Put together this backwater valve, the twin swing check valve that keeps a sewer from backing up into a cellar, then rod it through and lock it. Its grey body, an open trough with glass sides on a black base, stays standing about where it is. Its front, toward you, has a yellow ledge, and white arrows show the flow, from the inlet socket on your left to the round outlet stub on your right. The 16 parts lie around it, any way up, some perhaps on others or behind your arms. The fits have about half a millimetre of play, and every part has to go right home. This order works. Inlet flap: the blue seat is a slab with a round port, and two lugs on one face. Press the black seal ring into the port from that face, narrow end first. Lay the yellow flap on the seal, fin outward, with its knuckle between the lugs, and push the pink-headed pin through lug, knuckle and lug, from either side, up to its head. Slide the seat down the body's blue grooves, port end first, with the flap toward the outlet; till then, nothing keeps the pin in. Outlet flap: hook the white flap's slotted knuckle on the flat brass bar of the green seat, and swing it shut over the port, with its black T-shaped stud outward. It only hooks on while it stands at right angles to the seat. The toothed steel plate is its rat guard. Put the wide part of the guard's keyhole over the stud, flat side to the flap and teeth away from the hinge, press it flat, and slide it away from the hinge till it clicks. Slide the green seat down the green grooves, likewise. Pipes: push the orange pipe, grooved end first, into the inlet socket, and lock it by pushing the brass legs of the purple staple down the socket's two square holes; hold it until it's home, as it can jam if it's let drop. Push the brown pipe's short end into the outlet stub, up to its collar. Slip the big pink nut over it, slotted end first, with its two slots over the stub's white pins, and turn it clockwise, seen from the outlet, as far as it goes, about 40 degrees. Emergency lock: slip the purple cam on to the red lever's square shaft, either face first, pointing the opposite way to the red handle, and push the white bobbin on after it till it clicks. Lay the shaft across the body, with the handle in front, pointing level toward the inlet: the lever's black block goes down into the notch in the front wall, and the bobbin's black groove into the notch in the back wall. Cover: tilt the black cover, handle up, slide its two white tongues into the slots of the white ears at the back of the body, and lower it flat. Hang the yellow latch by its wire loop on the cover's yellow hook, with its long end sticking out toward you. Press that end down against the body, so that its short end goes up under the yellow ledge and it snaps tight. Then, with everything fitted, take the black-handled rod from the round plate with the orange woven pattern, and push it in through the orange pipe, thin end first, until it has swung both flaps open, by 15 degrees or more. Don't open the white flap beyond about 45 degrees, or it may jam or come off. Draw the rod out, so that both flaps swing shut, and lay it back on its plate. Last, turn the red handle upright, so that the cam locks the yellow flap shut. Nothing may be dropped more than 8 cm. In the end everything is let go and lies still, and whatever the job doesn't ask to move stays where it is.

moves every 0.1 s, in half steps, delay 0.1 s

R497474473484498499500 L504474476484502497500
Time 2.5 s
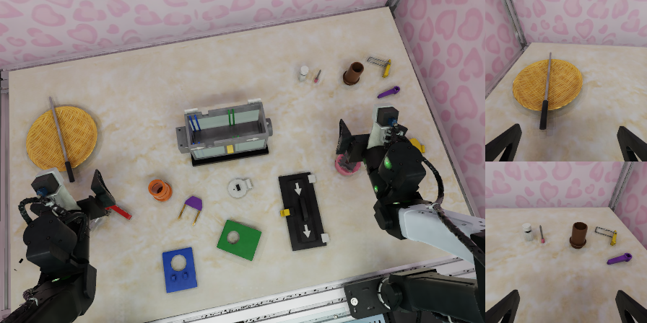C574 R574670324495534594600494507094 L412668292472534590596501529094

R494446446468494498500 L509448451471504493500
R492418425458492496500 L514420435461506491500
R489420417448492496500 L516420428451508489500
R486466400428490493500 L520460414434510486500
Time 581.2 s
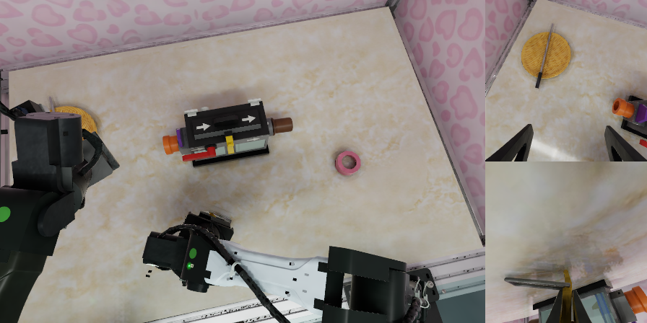C574 R484687272497585553408477532009 L430635294467579553586501551070

R514508490501498494492
R512506490
R507502495
R507502497
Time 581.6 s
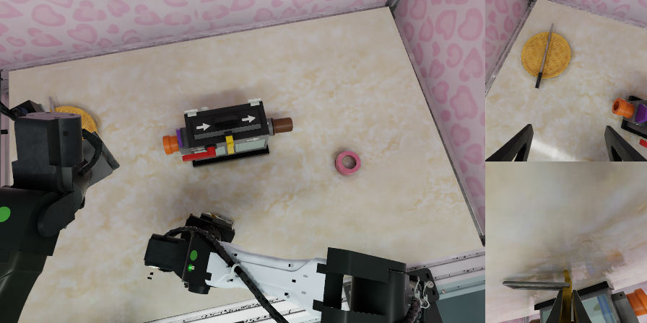C574 R485688271498585553408478531009 L430635294467579553586501551070

R507500497
R507502497
R505500497
R505500497
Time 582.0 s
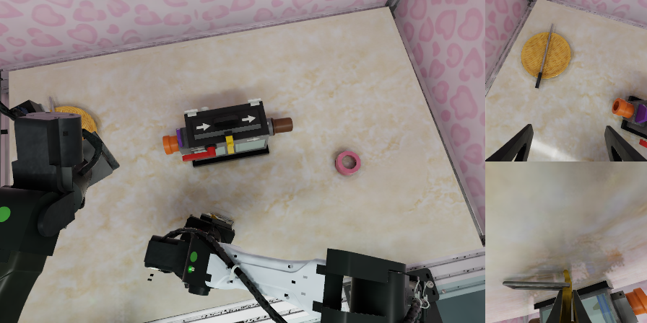C574 R485688271498584554407478531009 L430635294468579553586501551070

R504500499
R504502499
R504500499
R504500499
R504502499
R502500498
R504500499
R504500499
R502500500498500500514
R499500504500500500508
R499500504500500500505
R488492510
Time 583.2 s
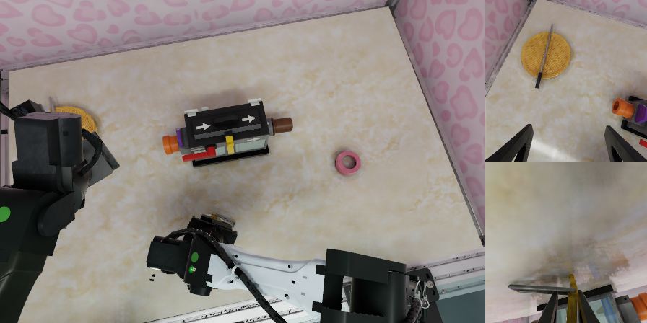C574 R486689270500586552407481531018 L430635294468579553586501551070

R483490513505500507500
R483490513505500507500
R482484507505500507500
R482480501504498509500
R482470497504498509500
R483462491504498509500
R486438475505500507500
R487414463503502507500
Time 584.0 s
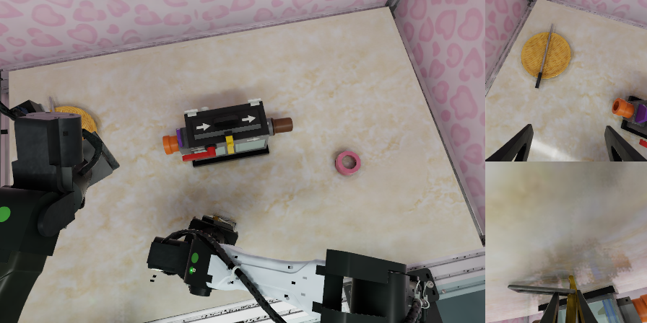C574 R487689269500586551406482530017 L430635294468579553586501551070

R485418473504504509500
R484434489504506511500
R492458501504506509500
R493472505505506507500
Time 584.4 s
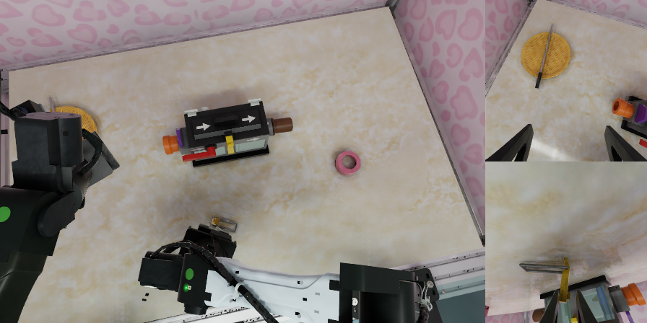C574 R486682264500586551406483530017 L430635294468579553586501551070

R489474506504504509500
R485472505504504509500
R485474505504502509500
R487476506504502509500
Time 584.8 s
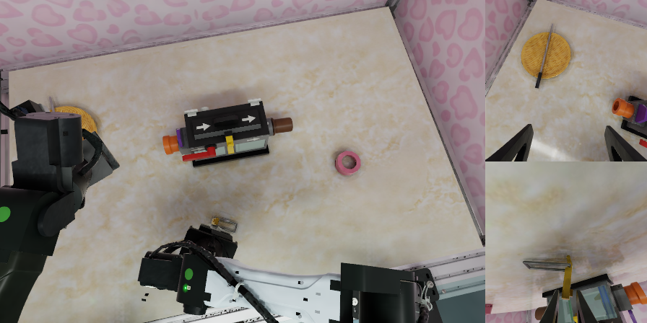C574 R486681264501586551407482531017 L430635294468579553586501551070

R493486505505500505500
R495492503
R498498502
hold
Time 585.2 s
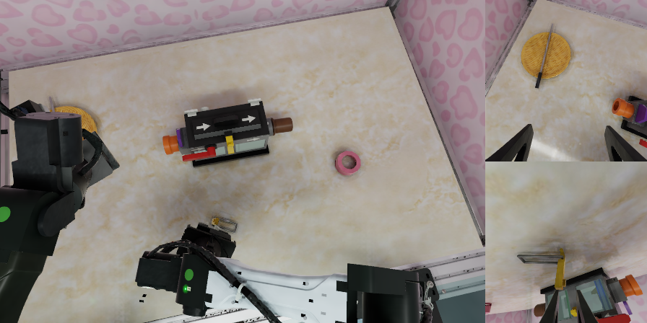C574 R486678265499585552407480531017 L430635294468579553586501551070

hold
hold
hold
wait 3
R526490513499512506500 L515510495493512505472
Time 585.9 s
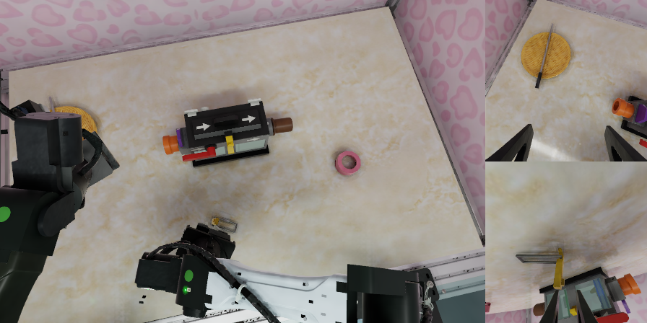C574 R485678265499585553407479531017 L430635294468579553586501551070

R551478524497526514500 L530518489488526508472
R552478526497526514500 L529520487488526510485
R557474533497532518500 L531522485486532512500
R565478534495536517500 L534520484486536512500
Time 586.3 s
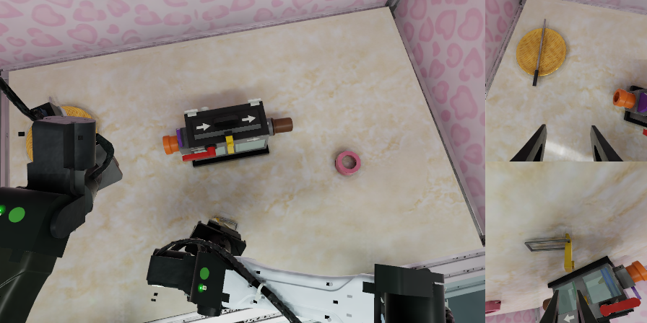C574 R491674267497584553411473538017 L434639293470580552590506543043

R554492524496530511500 L529512487490530508500
R556486525495532515500 L531514485488534508500
R562484526493536517500 L535512484488538510500
R555492520494530513500 L529508487490532508500
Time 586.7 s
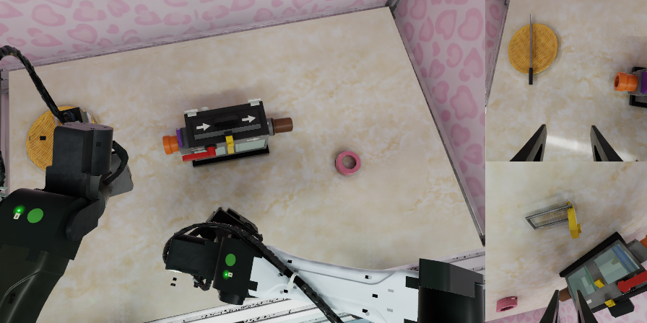C574 R498669271498584554420466549017 L438642291473582550594513530043

R558486525493532517500 L534510484490536508500
R563486524490534519500 L534514484488538510500
R552496516492528513500 L529510485490532508500
R555488522491532517500 L534510484490534508500
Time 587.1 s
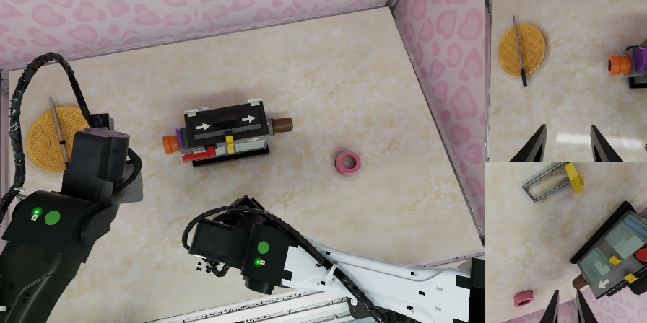C574 R509664276499584554433459562017 L444646289477584548597520510043

R561490522490534519500 L534514482488538510500
R553500512490526512500 L528512483488532508500
R558490519491530515500 L532514483486534508500
R559488519488532518500 L534518482484536509500
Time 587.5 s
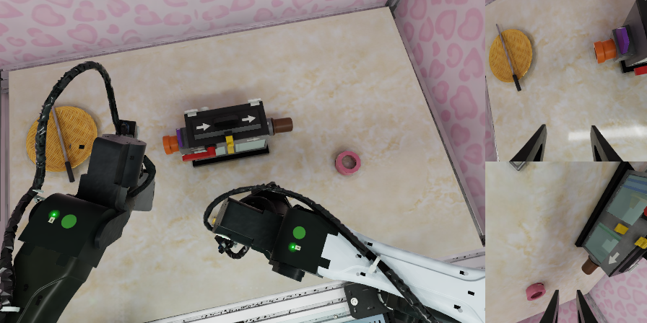C574 R517660279499584554446454570017 L449648287481586548597525495043

R551498511488526512500 L528518483486530508500
R558492517489530514500 L530526479482534511500
R558492517488532518500 L531530475479538512500
R547500511489526514500 L527526476482532511500
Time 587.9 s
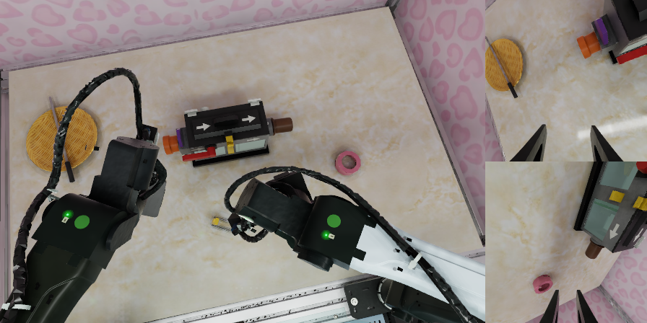C574 R526655284499584554463450578017 L455650286484587546593529477043

R556494517489530516500 L529528473482534511500
R556490517488532518500 L530528471479536512500
R547498511487526514500 L525524476482530511500
R552494516489528516500 L527528475479534512500
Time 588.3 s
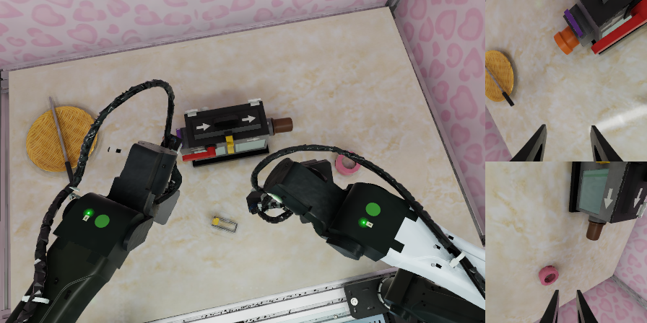C574 R536650287500584554480447583017 L460654283487589543586532460043

R554492516488530520500 L529528473479536512500
R542496514489524516500 L523520476482530509500
R548490515490528519500 L527522475482534511500
R550488517490528522500 L529524475479536512500
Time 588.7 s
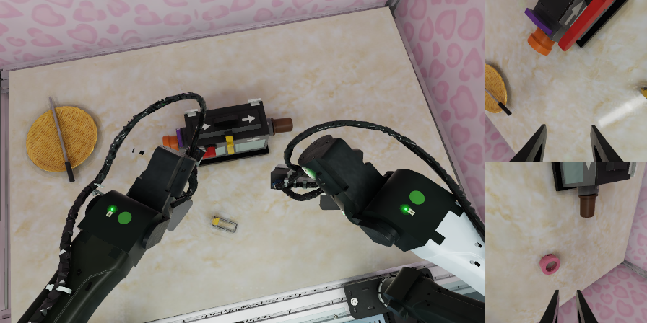C574 R545647291501585553497447585017 L465658281488592539576533445043

R538490515490524521500 L525520476482532511500
R541482520492526523500 L529520475480534510500
R538476523491526525500 L531518477482538511500
R542472528493528525500 L539520475479544512500
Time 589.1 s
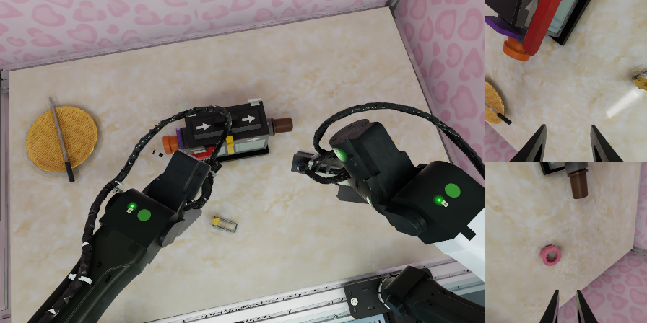C574 R554645293503586551511449585017 L469662279489593534566533432043

R538470527495526526500 L546522474477548514500
R514482515496514520500 L545518476477548514500
R497492507495506515500 L545516478477548514500
R487498504496502511500 L541516475477548514500
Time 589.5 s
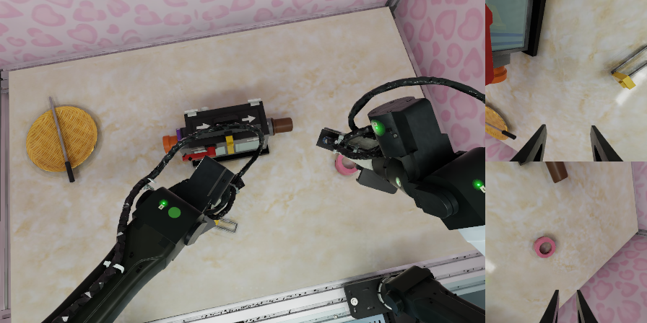C574 R563641296503587550529451583017 L476668275488596526544529415043

R487498506496500509500 L542518473477548514500
R486496508498500510500 L540520473477548516500
R486496508498500510500 L540520473477548516500
R488498508499502508500 L540518473475548516500
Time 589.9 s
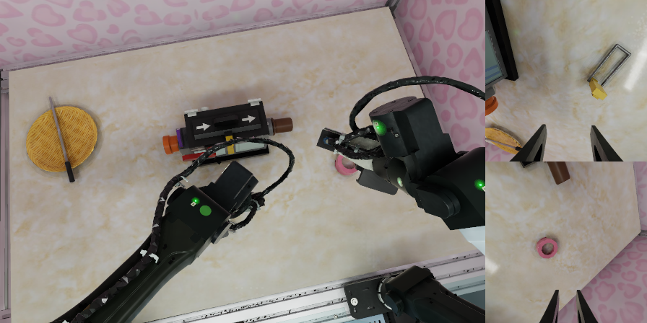C574 R562640296501587549529453583017 L484673272487597521520523405043

R493502507 L538518470475548516500
R497504507 L523508476479534512500
R499504506 L519508477482532511500
R499500504 L514506478482530511500
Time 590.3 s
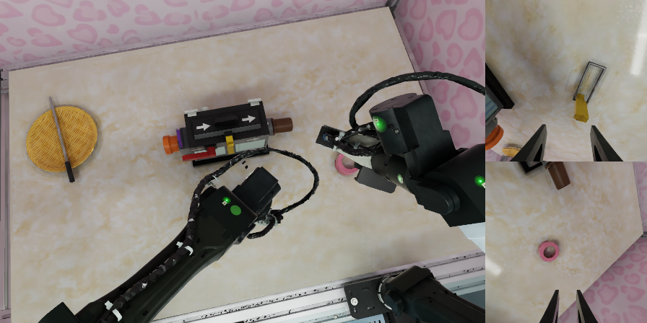C574 R561640296500588548531455583017 L490677269484597516497516401043

R497498504 L518506479482528511500
L514504480484522509500
R499498504 L510502479484518509500
L506500481484516509500
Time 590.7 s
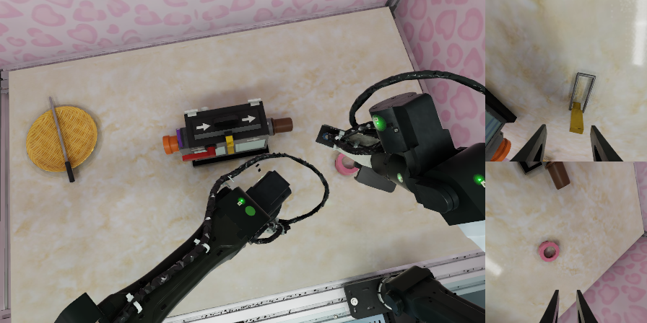C574 R561641297500588548532455583017 L494679268483597514484511402043

L508500481484516509500
L508502479484518509500
L506502479484518509500
L504500480486516508500
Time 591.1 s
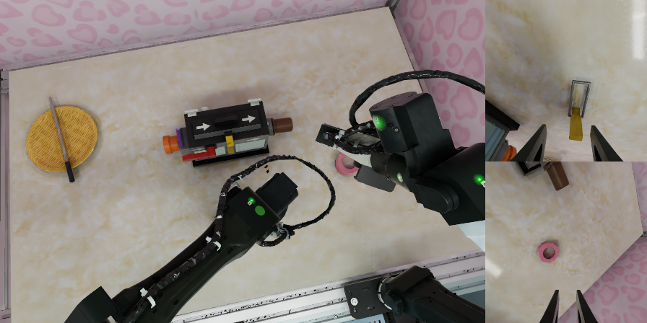C574 R561640297499588548532454583017 L496681267481597512476508403043

L499498484487510506500
L497494485489506506500
L494492487489504504500
L494492487491502504500
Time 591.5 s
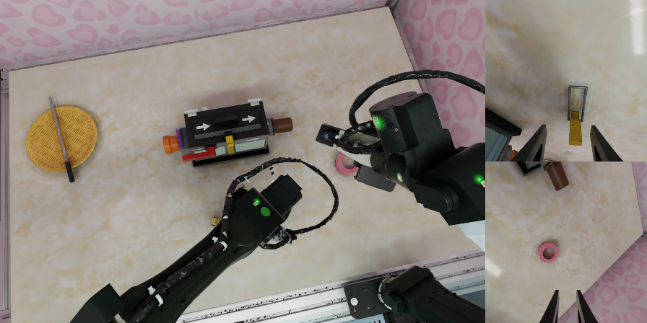C574 R561640297499588548532454583017 L497681266480597512471506404043

L493492484491502504500
L492492486491502504500
L494494487491500504500
L496496491493500503500
